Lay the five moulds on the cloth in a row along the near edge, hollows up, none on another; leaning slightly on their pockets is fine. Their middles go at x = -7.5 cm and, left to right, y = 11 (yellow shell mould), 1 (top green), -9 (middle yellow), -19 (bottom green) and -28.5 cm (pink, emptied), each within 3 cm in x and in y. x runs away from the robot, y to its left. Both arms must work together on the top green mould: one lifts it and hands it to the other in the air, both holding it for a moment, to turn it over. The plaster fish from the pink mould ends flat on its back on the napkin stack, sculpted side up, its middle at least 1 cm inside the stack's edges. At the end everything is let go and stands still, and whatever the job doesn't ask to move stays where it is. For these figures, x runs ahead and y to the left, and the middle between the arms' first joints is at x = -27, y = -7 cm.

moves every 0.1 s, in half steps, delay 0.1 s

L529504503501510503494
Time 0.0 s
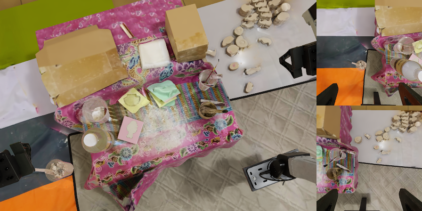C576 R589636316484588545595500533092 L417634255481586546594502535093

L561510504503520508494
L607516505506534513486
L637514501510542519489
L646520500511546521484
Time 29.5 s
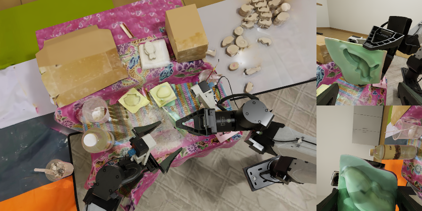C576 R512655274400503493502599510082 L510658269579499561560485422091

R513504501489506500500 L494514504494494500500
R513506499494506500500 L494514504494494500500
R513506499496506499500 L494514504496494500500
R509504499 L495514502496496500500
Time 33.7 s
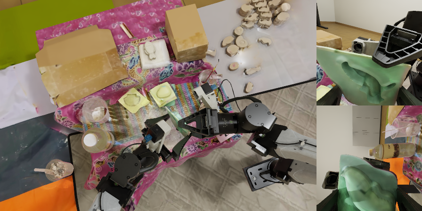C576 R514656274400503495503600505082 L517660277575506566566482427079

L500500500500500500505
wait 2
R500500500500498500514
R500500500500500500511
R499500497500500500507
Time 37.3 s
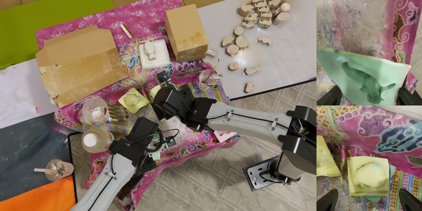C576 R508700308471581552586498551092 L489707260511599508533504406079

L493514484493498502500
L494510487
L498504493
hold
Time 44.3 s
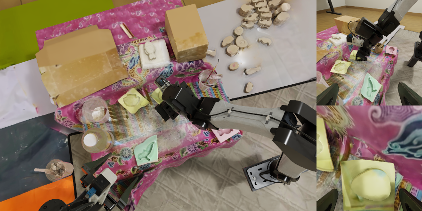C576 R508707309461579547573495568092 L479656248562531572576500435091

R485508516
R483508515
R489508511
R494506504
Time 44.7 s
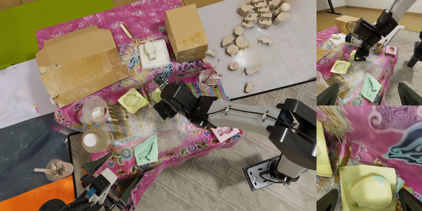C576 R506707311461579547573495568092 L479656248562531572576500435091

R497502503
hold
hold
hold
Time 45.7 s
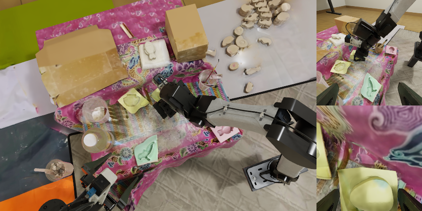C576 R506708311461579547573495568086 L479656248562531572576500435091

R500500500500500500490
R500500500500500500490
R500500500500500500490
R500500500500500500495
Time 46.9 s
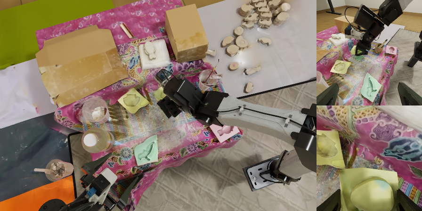C576 R508694308456580541572504569076 L479656248562531572576500435091

R514440420436498559500
R516450410430496559500
R511446406428494560500
R511440404427492562500 L518502514504506495500
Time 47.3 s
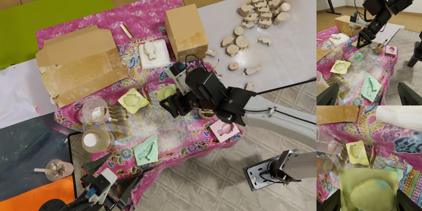C576 R509683301433571522566543561076 L479656248562531572576500435091

R514438403428492560500 L537504527507510492500
R517442399425490557500 L561516543506516485500
R519442400423490556500 L574528552501518481500
R525446402422490553500 L577534555497518480500
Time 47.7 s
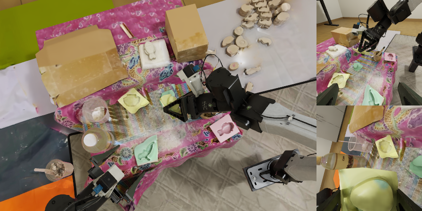C576 R509672291411546503542578545076 L486654254569519570570506429091

R528454406420488546500 L577538555495518479500
R527468418427488534500 L576534553497518480500
R524482432436490522500 L579536552495518479500
R522488442444492517500 L570534542494516483500
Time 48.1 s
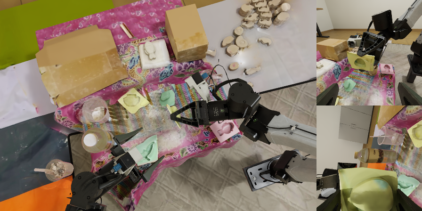C576 R511663281402516490513597522076 L499656265579506561561505421091

R519488450451492515500 L560528534493514484500
R516500459461492506500 L539510521495510490500
R510514468471492497500 L524496511496506494500
R507522475479494492500 L517482506500504494500
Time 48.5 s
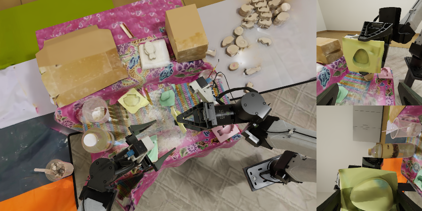C576 R513658277401502488501600506076 L506663270583504556556500417091

R505518476488494493500 L516476504502504494500
R505518476491496495500 L516478504502504494500
R505518476491496495500 L516480504501504496500
R506512483493496495500 L512486502
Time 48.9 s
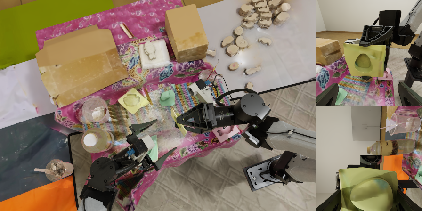C576 R513660276401503486503600501076 L507662270583502556556499417091

R505502493 L506494502
R502496494
R503494497
R501496496
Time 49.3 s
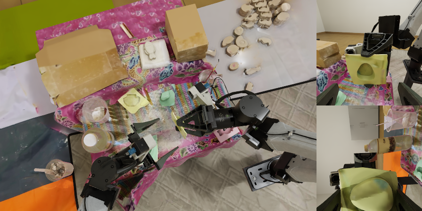C576 R514661275401504485505600498076 L508660270584501555555499416091

R501498498
hold
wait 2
L515498512497508497500
L529496524491514495500
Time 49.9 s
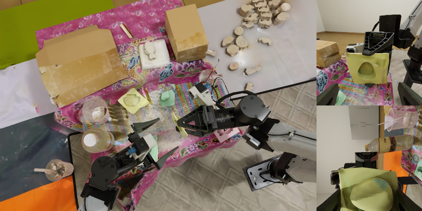C576 R514661274401504485504600498076 L509661271584502554554499416091

L532496523493512495500
L529494513497508497500
L527496508
L526498510
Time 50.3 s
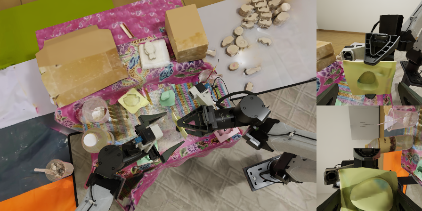C576 R514661274401504485504600498076 L513661274587502550550495413091

L521498512
L516496515
L509496514
L508496514501494498500
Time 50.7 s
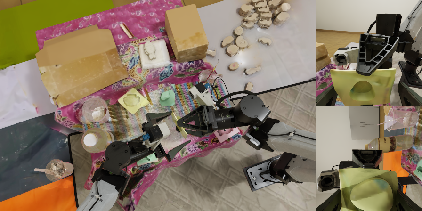C576 R514661274401504485504600498076 L518661275588502547547494412091

L502498511501494498500
L498496510501494498500
L496496509503494499500
L497496507503494499500
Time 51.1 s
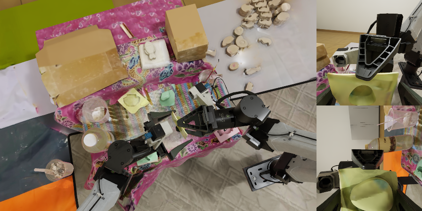C576 R514661274401504485504600498076 L519661276588502547547494412091

L497496507503494499500
L497496507
L495498507
L497500503
hold
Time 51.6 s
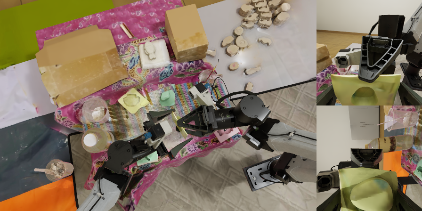C576 R514661274401504485504600498076 L518660276587501549549495413091

hold
hold
hold
L501502498500502500495
L501502498500502500495
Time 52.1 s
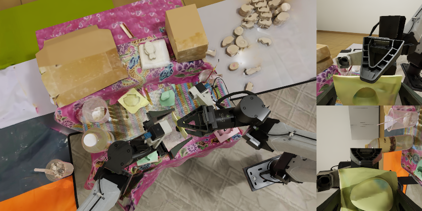C576 R514661274401504485504600498076 L518660277587501549549495413090

L501504498498502499490
L501502498498500499490
L500502500500500500490
L498502499500500500490
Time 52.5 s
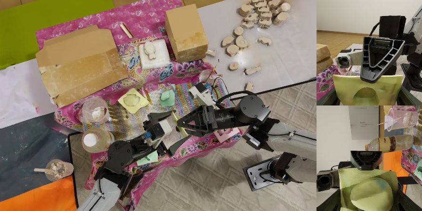C576 R514661274401504485504600498076 L518660277587501549549495413079

L501502498500500500490
L500502500500500500495
L498502499500500500495
L501502498500500500495
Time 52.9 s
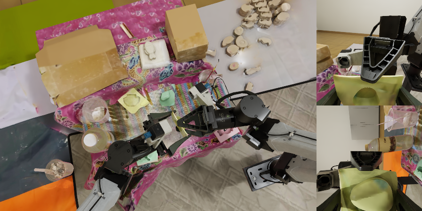C576 R514661274401504485504600498076 L518660277587501550550494413077

L499502497500500500505
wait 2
R500500500499500502517
R500500500500500500517
R500502500500500500510
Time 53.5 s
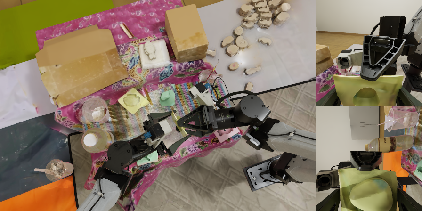C576 R514660274401504485504600499087 L518660277587500550550495413077

L500504500
hold
hold
R528500506501502498500 L477504487497500503500
R553498514503504497500 L456504475496502505500
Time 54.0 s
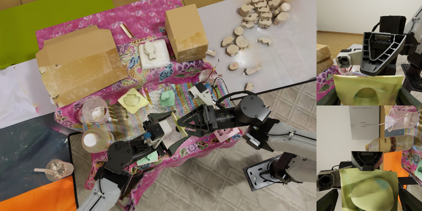C576 R514661274401504484505600498092 L518661277587501550550494413077

R555486530523512492500 L463508473494506517500
R540470546542518486500 L480502484494508526500
R529454563563524481500 L497504490497512535500
R523428586584528483500 L505486504505514538500
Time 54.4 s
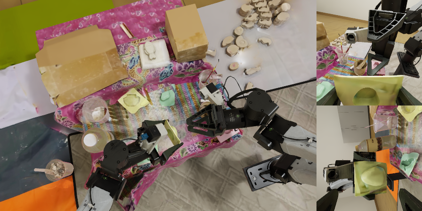C576 R522665276402519489519598499092 L513670271586521546549484415077

R523420601596534479500 L510476508510518540500
R525426608600538474500 L512478509509520542500
R524440614598534463495 L513488511507520550500
R524452621593530454495 L517500513503522555500
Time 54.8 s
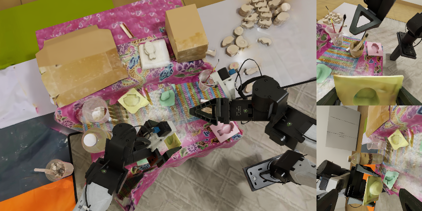C576 R525659287407534510536588530091 L513675269581549534547483413077

R515470622582518442490 L515516517499522559500
R508492623572510431490 L512524520495522562500
R503504621566502425490 L511526521494524564500
R502502617562496423490 L512528524492524565500
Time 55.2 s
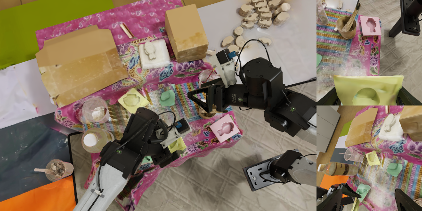C576 R527658301422556529562558553077 L515682266562577514541483411077

R502496601556496434490 L510532523489524567500
R502492584548496443490 L510534523487522566500
R504486557535498464490 L508558524490520558500
R505482538524500481490 L508580524493518551500
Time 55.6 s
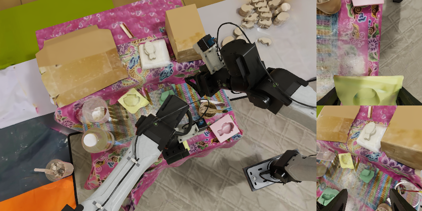C576 R526662314443572540573522565062 L516690265529596493537482409077

R504480523514502492490 L501586520498512533500
R500480517510502497492 L500580517502508516500
R498480516507504498500 L500550517507506505500
R497482514506504500500 L495538502503506503500
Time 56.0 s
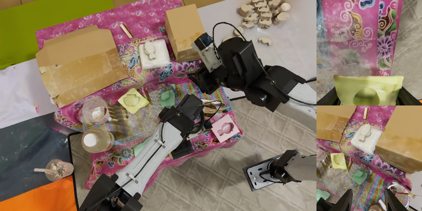C576 R527661316447573544574514566049 L517704268512599489535486407077

R498486510 L493528497499506504500
R500492506 L494522498499506504500
R499496504 L496514499
L496512499
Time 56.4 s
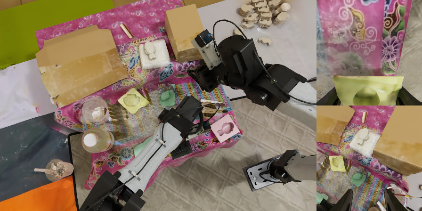C576 R527659318448572546574512566048 L517707268511599490534487407077

L496510499
L498510499
L498510499
L498508499
L498506499
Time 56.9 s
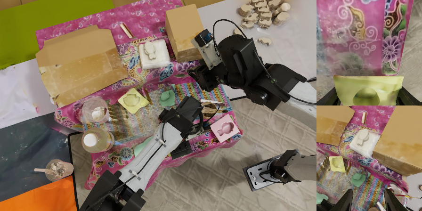C576 R527659318448572546575512566048 L517708268511599490534487407077

hold
hold
hold
hold
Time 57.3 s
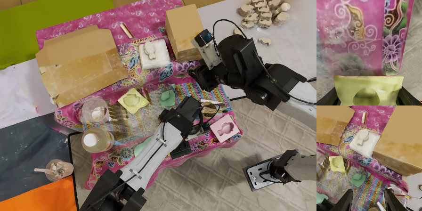C576 R527659318448572546575512566048 L516708268510599490532487406077

L500500500500498500515
L500500500500498500515
L500500500500498500509
hold
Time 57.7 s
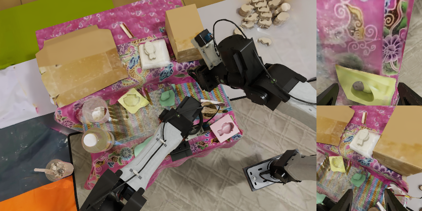C576 R527659318448572546575512566048 L516708268510599490532487406091

hold
hold
L497472501
L494444504
L487402510505496493500
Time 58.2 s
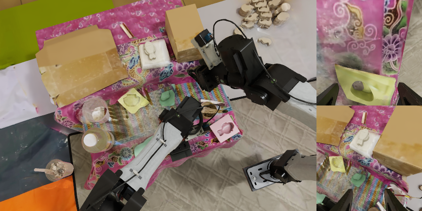C576 R527659318448572546575512566048 L515708267508599488532486407091

L493364525515494482500
R490520494497508497500 L475354514531486463500
R480542486496516494500 L459356506546476443500
R466580476494532489500 L438370476546472436500
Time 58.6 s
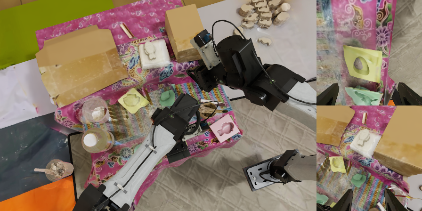C576 R525660317448571547575512565048 L512694267516599496535490407091

R466614472491546484500 L434388460538470435500
R470642471487560478500 L436400454534470434500
R475648475487568478500 L439402453535470432500
R476636480493570480500 L438404450535472432500
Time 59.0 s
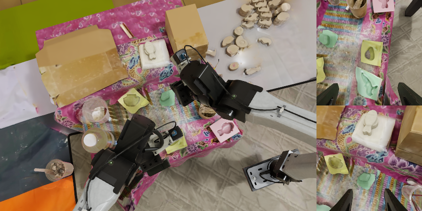C576 R515673312458576549582509556048 L502679264543587524547502412091

R472616485498570484500 L438406448537472433500
R473578492503562493500 L432418442536470435500
R479556498507554498500 L429428434537468437500
R493522508508538501500 L439444440531472448500
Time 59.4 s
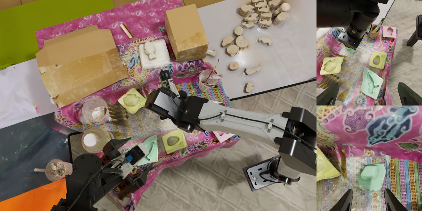C576 R508699305486585552596499528048 L487663256560555558566506426091

R502504511507526503500 L454456448523480457500
R508492512507516503500 L480472469511492472500
R507492509506510500500 L496484481503500482500
R508494507505506498500 L506490490500504489500
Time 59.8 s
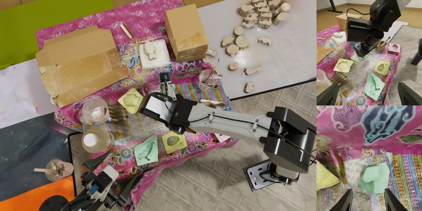C576 R507701305490584554599500517048 L479657250560534573577502436091

R508494507505506498500 L503490493501502492500
R506496507503504497500 L500490494502502494500
R505498504 L500490494
L502492494
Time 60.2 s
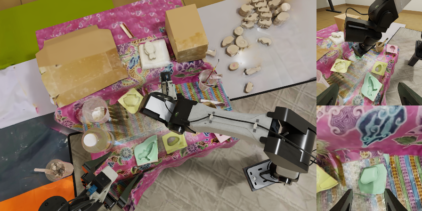C576 R507700306492583556599499515048 L479657249561533572576500435091

L501494496
hold
hold
hold
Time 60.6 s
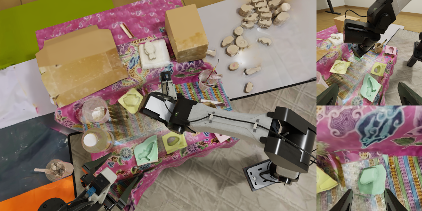C576 R508700306493582556599499514048 L479656248563531571575499434091

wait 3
R499516508
R498530516
R498538521
R503538520
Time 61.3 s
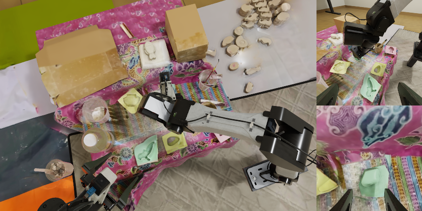C576 R507702307492582556599499514048 L479656248563531571575499434091

R507532522
R510530519
R509524514
R509520510
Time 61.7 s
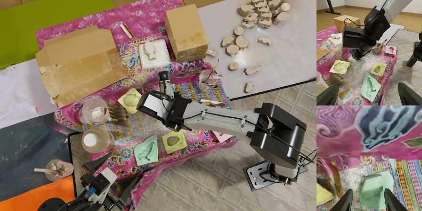C576 R506706309492582557599500514048 L479656248563531572575499434091

R510516508
R509512505
R509512504
R509512504
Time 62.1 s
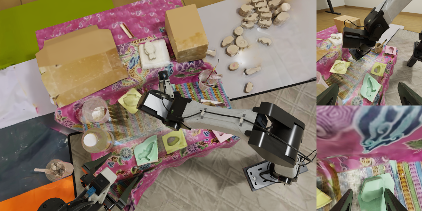C576 R506707310492582557599499514048 L479656248563531572575499434091

R509512504
R510512502
R510512497
R508510497
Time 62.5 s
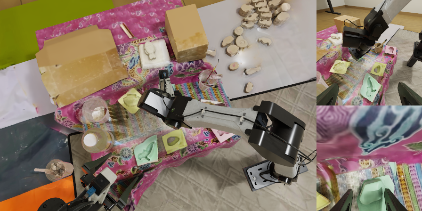C576 R506708311492582556599500515048 L479656248563531571575499434091

R505506498
hold
hold
hold
